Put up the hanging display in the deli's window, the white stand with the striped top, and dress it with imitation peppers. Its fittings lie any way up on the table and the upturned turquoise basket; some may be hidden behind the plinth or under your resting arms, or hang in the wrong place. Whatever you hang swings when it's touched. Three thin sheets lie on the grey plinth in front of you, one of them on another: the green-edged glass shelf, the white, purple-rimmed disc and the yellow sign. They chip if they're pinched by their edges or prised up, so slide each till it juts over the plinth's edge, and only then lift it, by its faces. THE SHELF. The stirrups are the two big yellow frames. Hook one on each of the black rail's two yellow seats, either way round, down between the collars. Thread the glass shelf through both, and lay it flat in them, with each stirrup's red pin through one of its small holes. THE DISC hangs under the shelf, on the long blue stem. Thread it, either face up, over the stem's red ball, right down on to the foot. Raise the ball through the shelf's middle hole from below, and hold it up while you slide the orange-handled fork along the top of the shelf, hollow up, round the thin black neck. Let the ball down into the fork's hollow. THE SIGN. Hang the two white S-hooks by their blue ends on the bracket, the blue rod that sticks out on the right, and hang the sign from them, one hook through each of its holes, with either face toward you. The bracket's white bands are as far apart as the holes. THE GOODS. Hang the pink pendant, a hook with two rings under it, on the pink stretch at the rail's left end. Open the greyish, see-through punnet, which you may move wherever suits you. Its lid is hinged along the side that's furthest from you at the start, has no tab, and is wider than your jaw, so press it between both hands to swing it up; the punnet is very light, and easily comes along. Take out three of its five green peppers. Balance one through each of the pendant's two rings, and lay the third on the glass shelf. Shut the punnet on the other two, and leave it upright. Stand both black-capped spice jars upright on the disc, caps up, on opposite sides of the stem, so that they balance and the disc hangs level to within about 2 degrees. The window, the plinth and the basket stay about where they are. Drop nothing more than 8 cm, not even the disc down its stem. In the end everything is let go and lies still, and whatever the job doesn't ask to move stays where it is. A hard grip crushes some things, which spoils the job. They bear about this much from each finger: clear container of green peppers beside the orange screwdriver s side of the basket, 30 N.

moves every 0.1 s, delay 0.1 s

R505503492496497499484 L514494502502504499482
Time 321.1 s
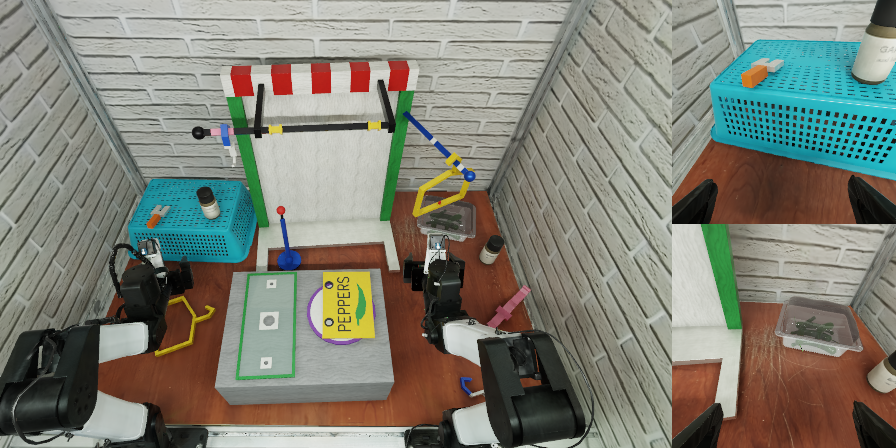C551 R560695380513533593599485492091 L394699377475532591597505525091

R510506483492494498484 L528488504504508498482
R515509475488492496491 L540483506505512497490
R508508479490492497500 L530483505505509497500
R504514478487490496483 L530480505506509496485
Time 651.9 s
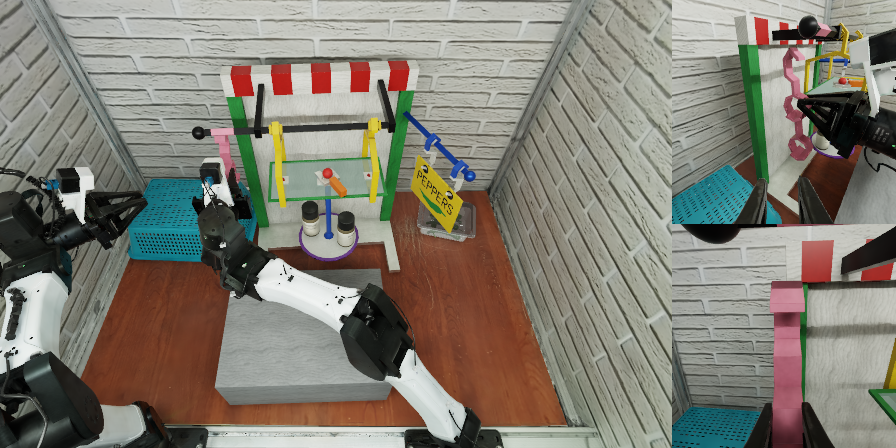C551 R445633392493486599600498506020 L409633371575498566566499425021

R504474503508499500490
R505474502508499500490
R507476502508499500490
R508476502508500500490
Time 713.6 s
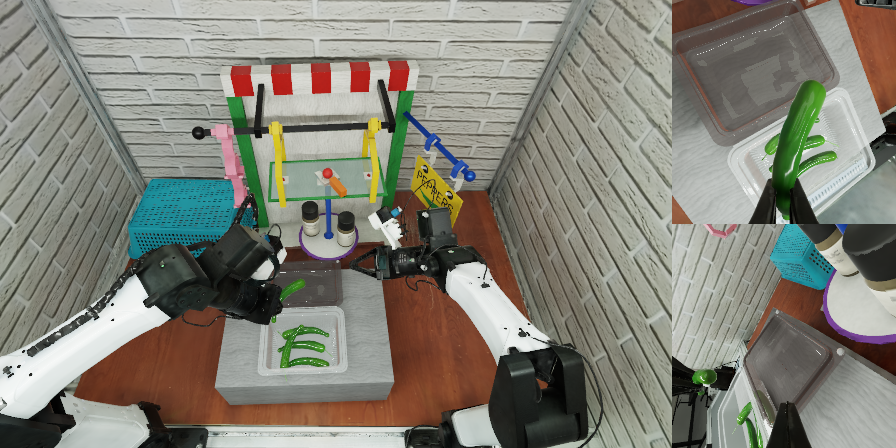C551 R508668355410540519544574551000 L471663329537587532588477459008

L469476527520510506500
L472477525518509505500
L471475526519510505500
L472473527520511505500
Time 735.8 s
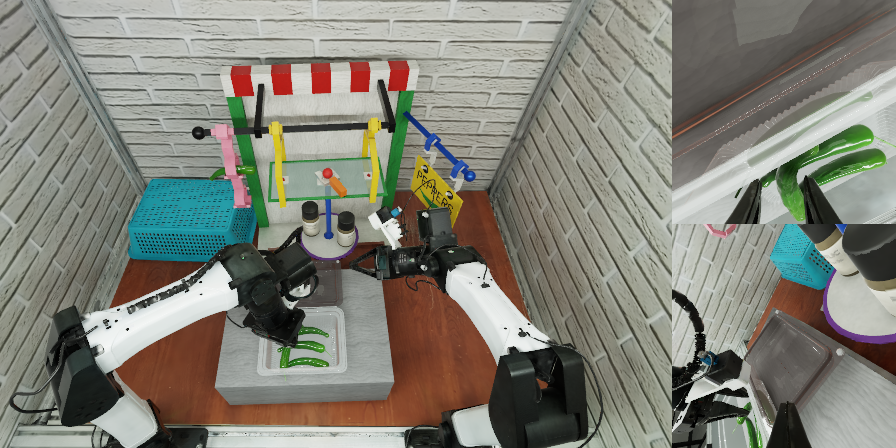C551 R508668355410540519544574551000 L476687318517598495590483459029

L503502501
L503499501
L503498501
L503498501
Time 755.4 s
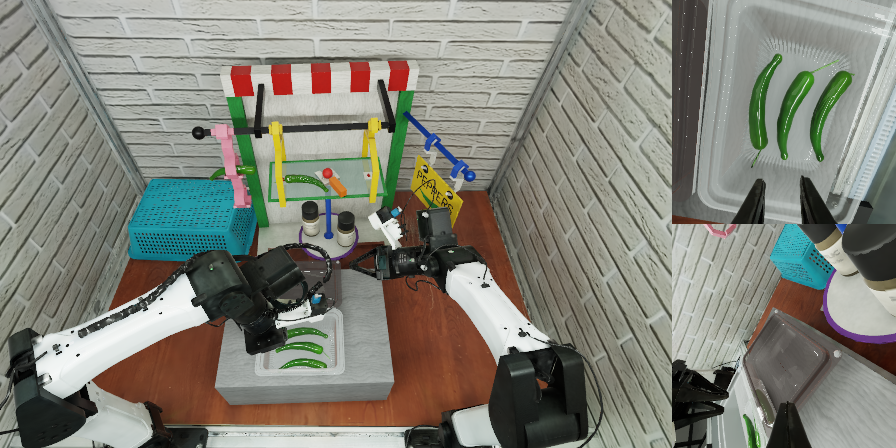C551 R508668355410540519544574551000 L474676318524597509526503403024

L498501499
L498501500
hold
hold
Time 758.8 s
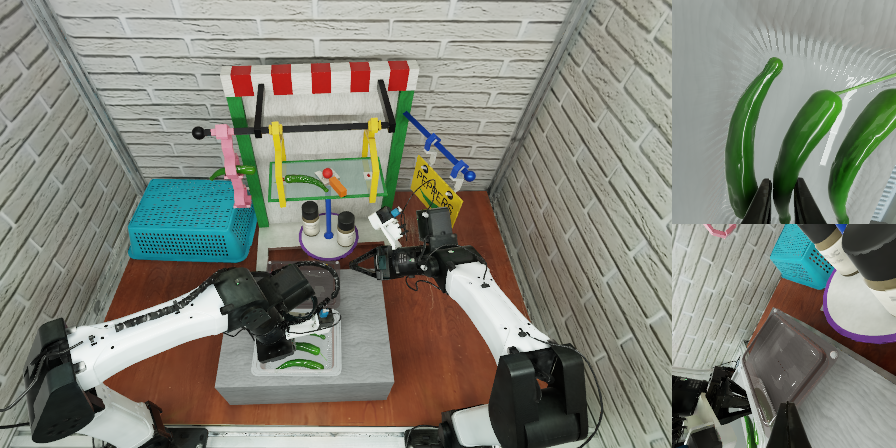C551 R508668355410540519544574551000 L475692319521597508523503403014

L500499499500500500495
L500499499500500500495
L500499499500500500495
L500499499500500500495
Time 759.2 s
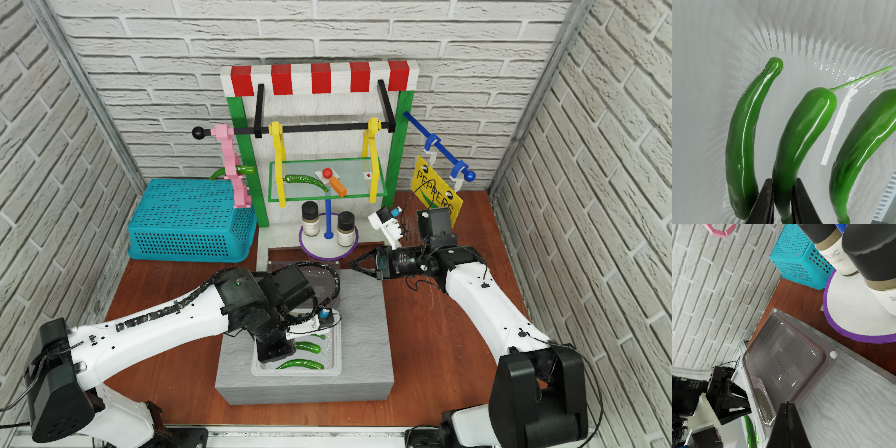C551 R508668355410540519544574551000 L475692319521597508523503403011

L500499499499500500506
hold
hold
hold
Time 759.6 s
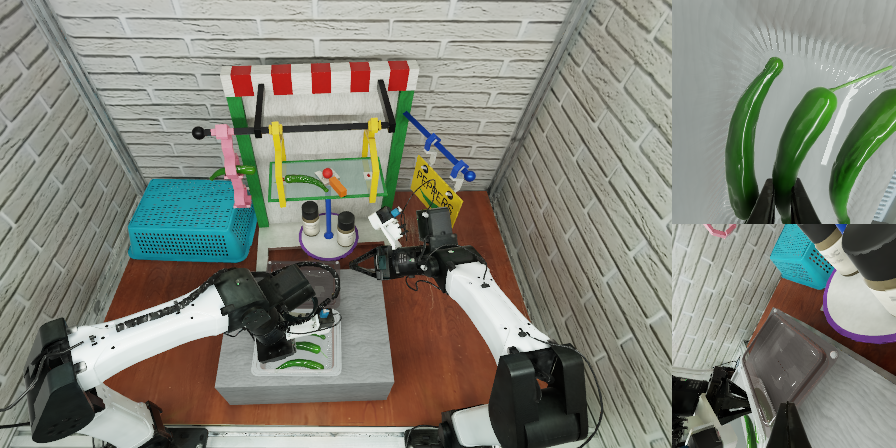C551 R508668355410540519544574551000 L475692319521597508523503403010

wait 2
R498514501494501501515 L500490499
R497529503488502502515 L500482500
R497535503485502502518 L501474501
R497535502484502503508 L501472501
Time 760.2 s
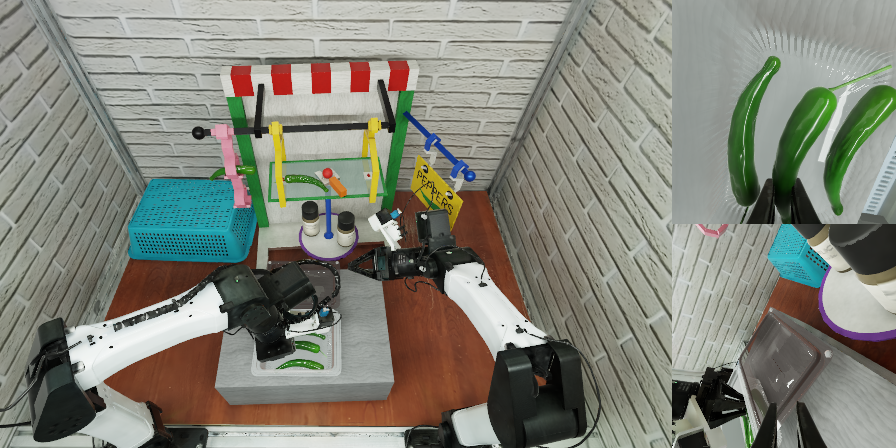C551 R508672355411541518545576547015 L475688318520598507523502403010

R496525502488502504510 L499474500
R495520501490501504507 L497476500500499500500
R496512501493501504500 L492473508505498500500
R497507501496500503500 L487469516510497499500
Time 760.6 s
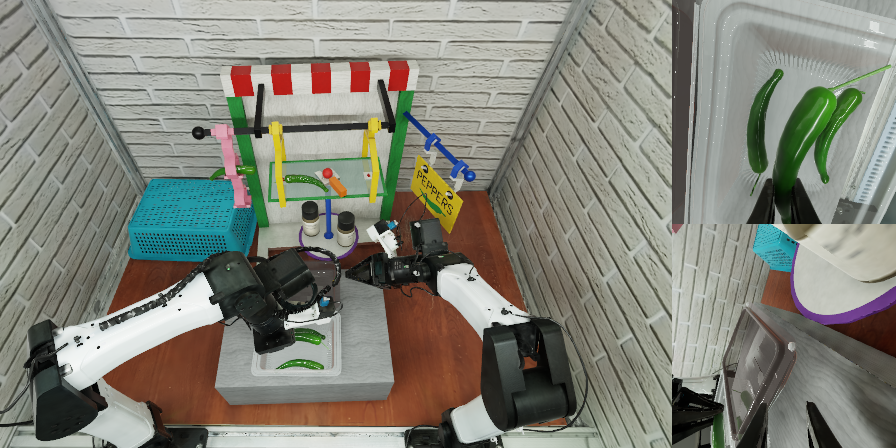C551 R508681356411542515545582535027 L476679319522597508523503403010

R498503499498500502500 L486470520512497499500
R498501499 L479473527516497498500
R498502498 L472474534520496497500
R498503498 L472476533520497497500
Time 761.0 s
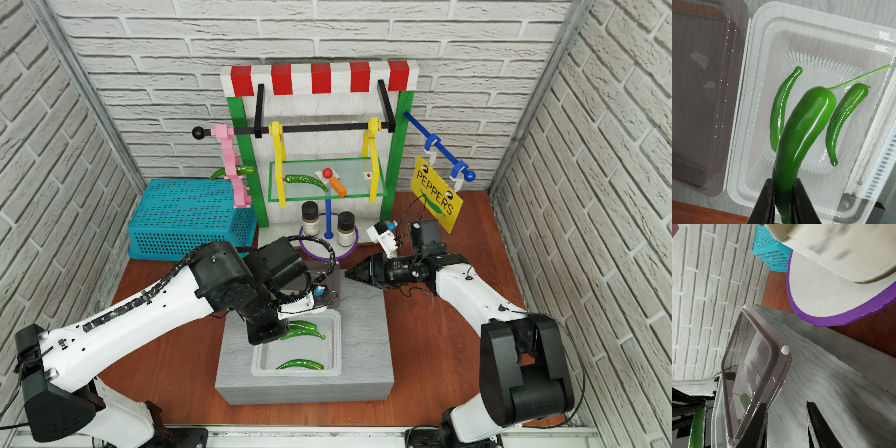C551 R507682357410541515544583534027 L473673323522596516526511404010

R499503498 L471481535522497497500
R499502498 L471486537523497498500
R499501499 L474490536522497498500
L474487539524497497500
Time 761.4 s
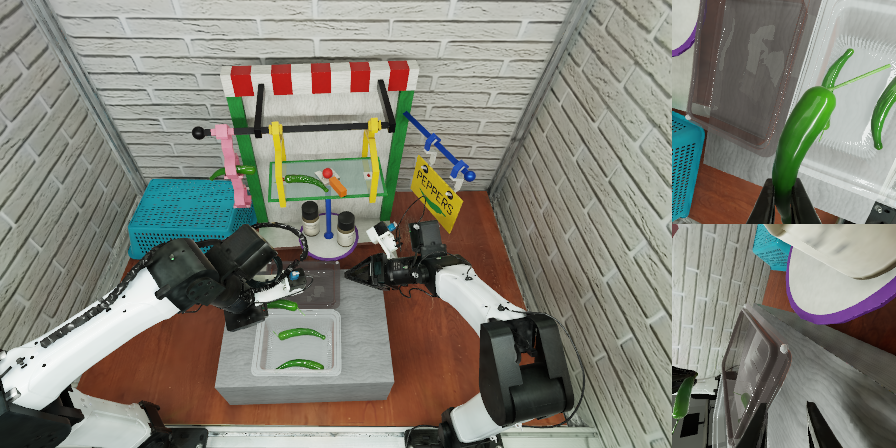C551 R507682356410541515543584533027 L462668333523591535531527409010

L474484541525497497500
L477484537523497497500
L475482539525497497500
L474482540526497497500
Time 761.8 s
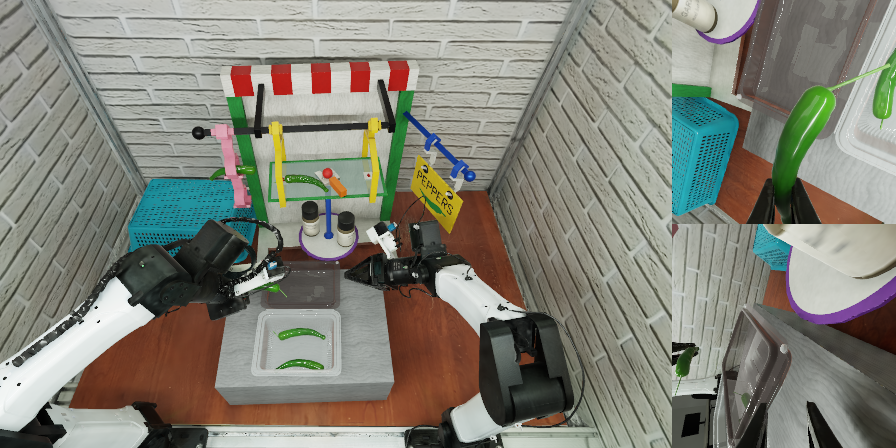C551 R507682356410540515543584533027 L455666340523584549534540415010

L476483536524497497500
L476480538526497498500
L475478540528497497500
L478480535525497498500
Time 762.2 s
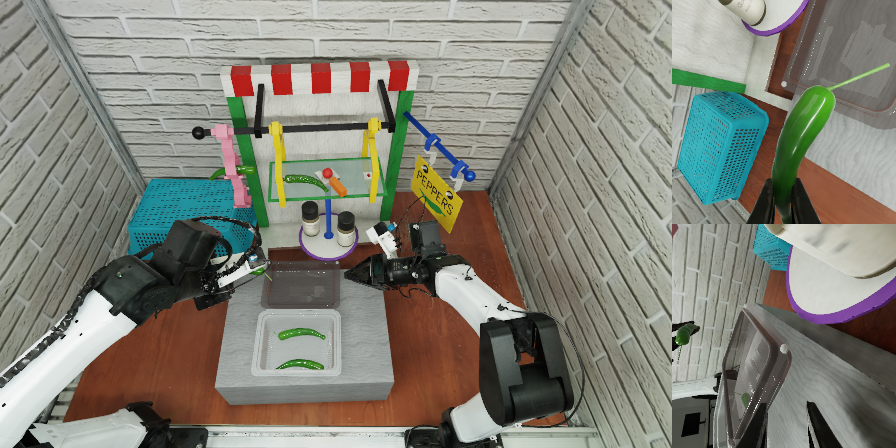C551 R507682356410540515543584533027 L446664349522574563537553424010

L476476536526497498500
L476472539529497498500
L478475534526497497500
L477473535527497497500
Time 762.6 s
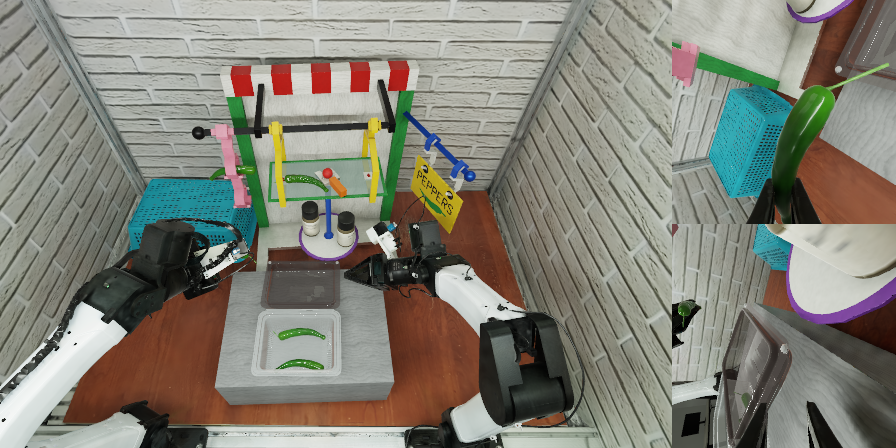C551 R507682356410540515543584533027 L437663358518562576541566437010

L478469536529498497500
L480470531527498498500
L480468533529498498500
L481465534531498498500
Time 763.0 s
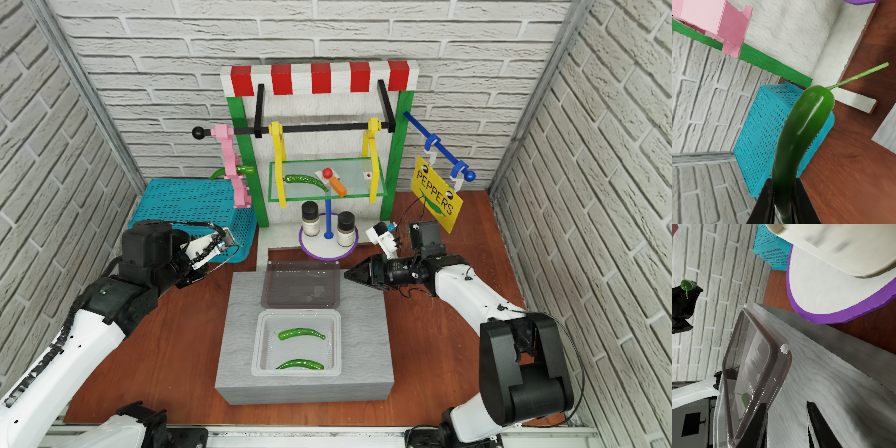C551 R507682356410540515543584533027 L429661366515549586544575450010

L482466529528498498500
L486466529527498499500
L490467528526498499500
L490472527525497499500
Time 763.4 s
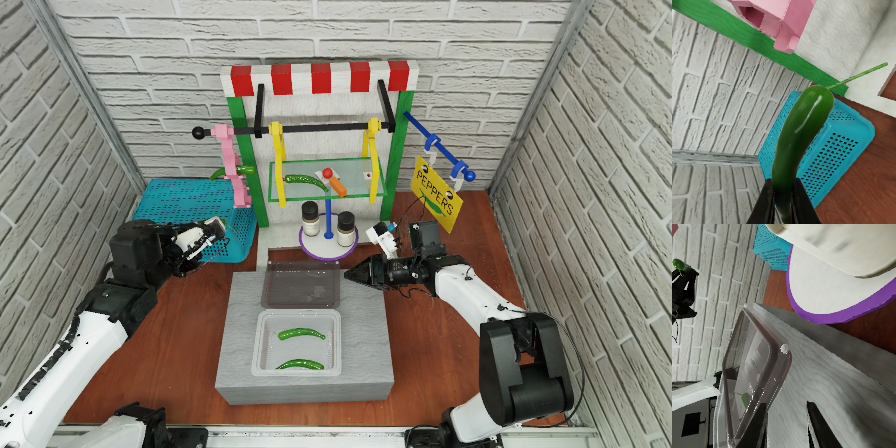C551 R507682356410540515543584533027 L424657375513530595546583468010

L491476519520497499500
L495475516519498499500
L498474514518498500500
L499478513517497500500
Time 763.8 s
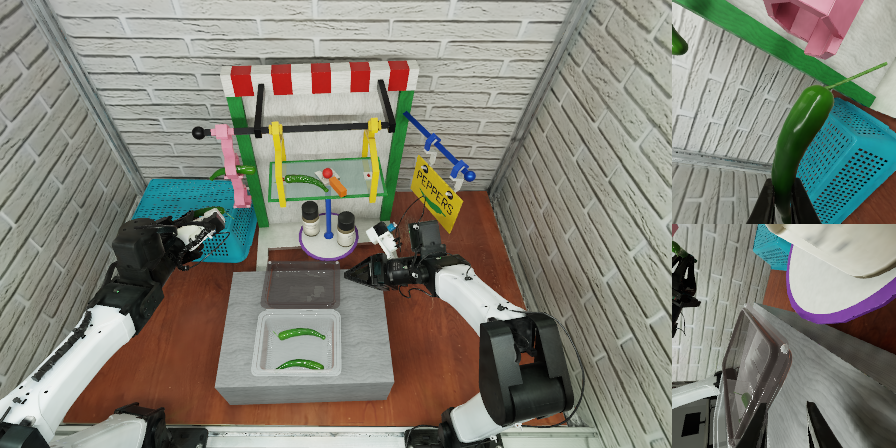C551 R507682356410540515543584533027 L423655380512520597547585476010

L499483511515497500500
L497483510514496500500
L498482509514496500500
L499482509514497500500
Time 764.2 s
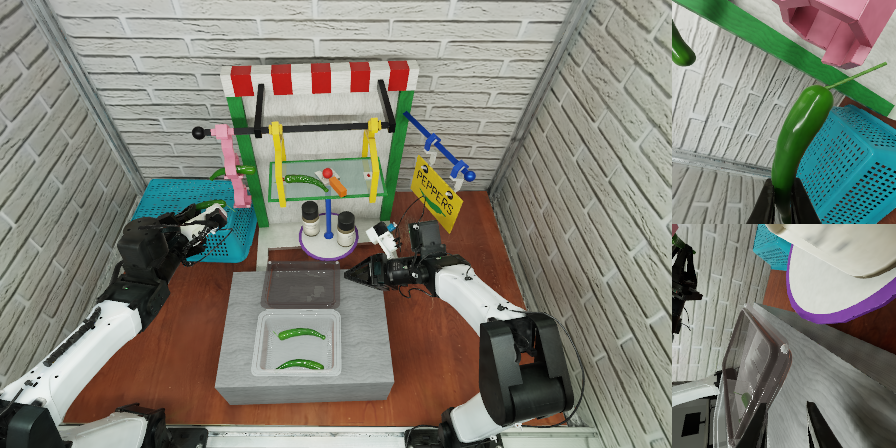C551 R507682356410540515543584533027 L424654384511514598547587483010

L498484506512497500500
L497485503511497499500
L497485500509497499500
L496486499508497499500
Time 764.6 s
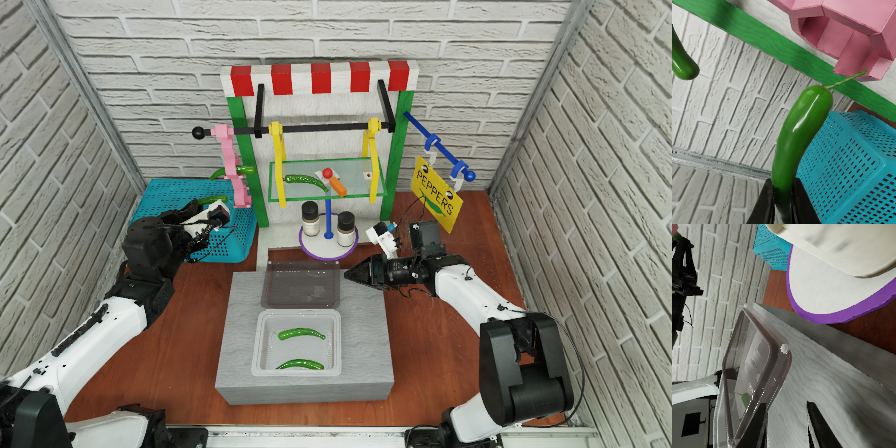C551 R507682356410540514543584533027 L424653386510509599547587487010

L496488499507498500500
L496489500507498500500
L496489499507498500500
L497490499505498500500
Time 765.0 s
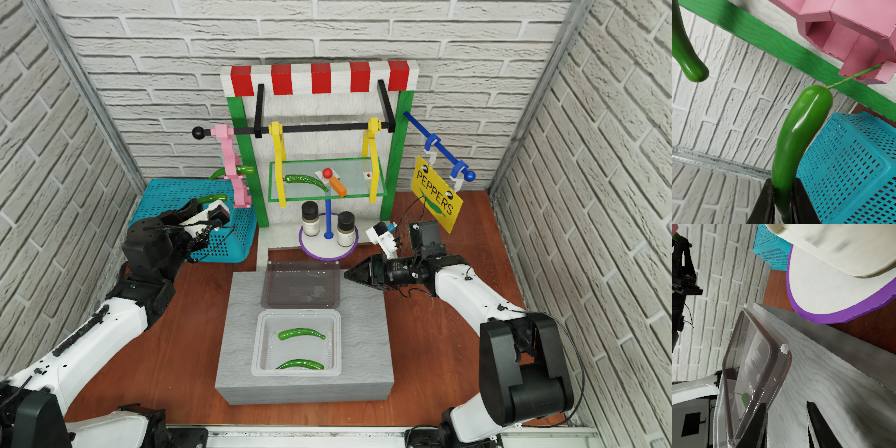C551 R507682356410540514543584533027 L424652386509506599547588490010

L498491500504499500500
L499493500
L500495499
L500498499
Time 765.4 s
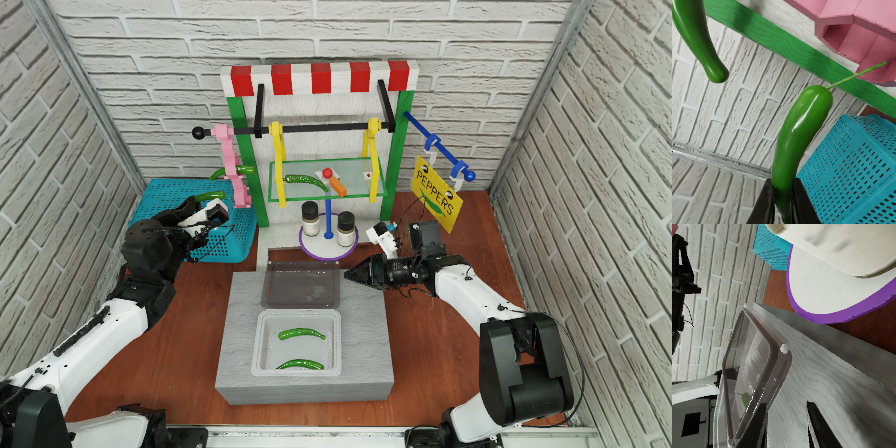C551 R507682356410540514543584533027 L423650386508503600547588494010

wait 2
L506500500500500502500
L513500502500500505500
L518500503499501506500
L520500504499501506500
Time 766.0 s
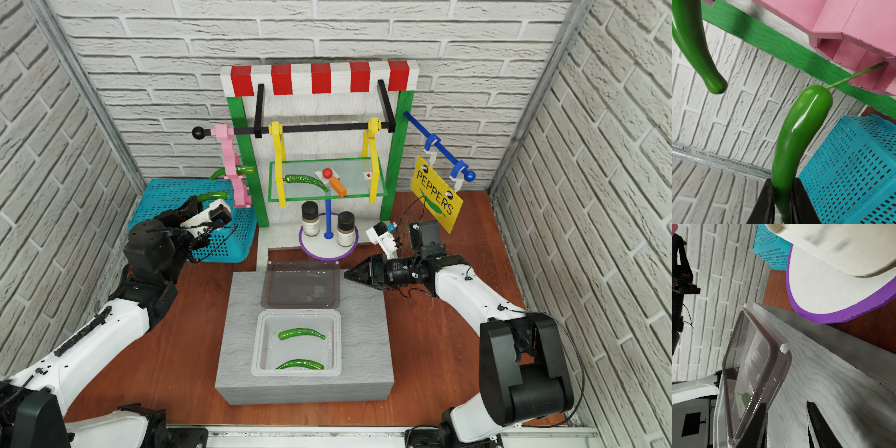C551 R507682356410541514543584533027 L426650386509502600545589494010

L519500506498500504500
L519499507498500502500
L516498507497500502500
L513499506496500503500
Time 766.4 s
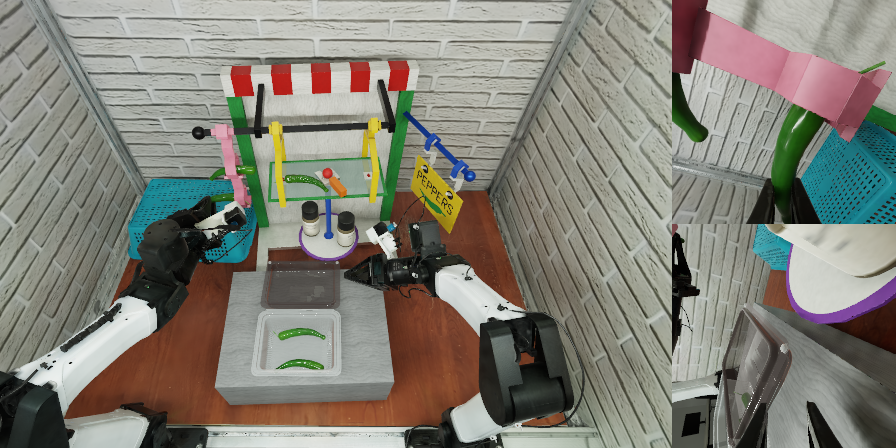C551 R507682356410541514543584533027 L432650386511503599542591493010

L511501506495501504500
L512502506494501505500
L510504505494501505500
L509504505495501505500
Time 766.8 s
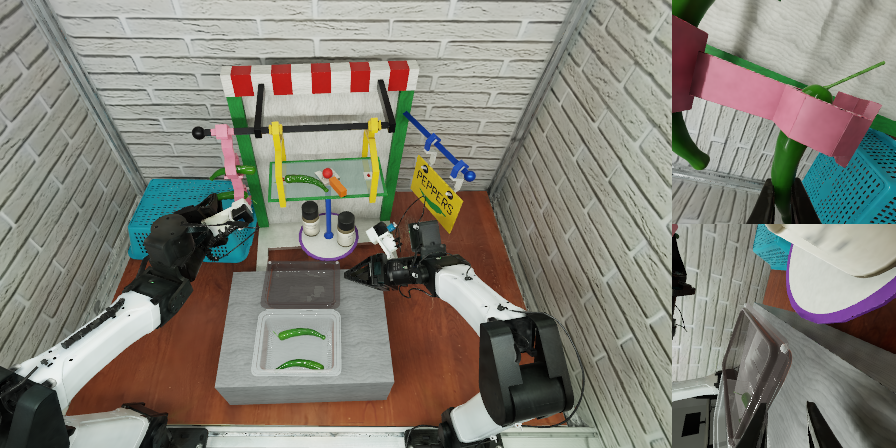C551 R507682356410541514543584533027 L436649387512505599539592490010

L507505504495501504500
L507504504495501504500
L508503504495501504500
L508503504496501504500
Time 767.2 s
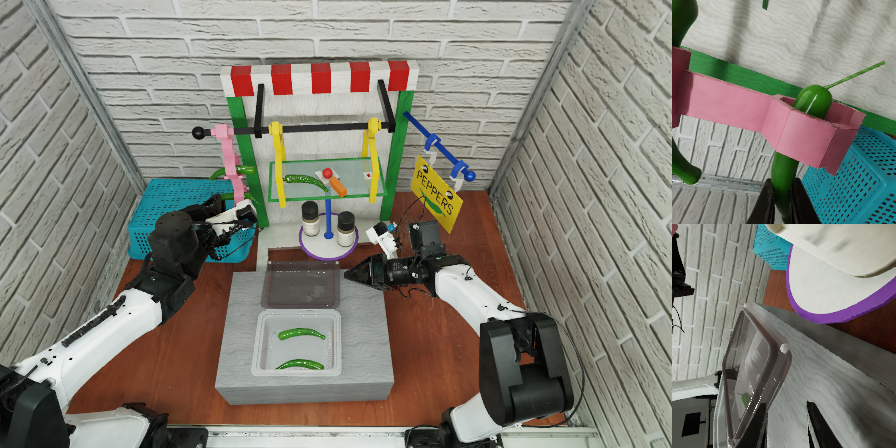C551 R507682356410541514543584533027 L437649387513508599536593487010

L507503505496501504500
L507504504495501504500
L507503504495501504500
L508502504496501504500
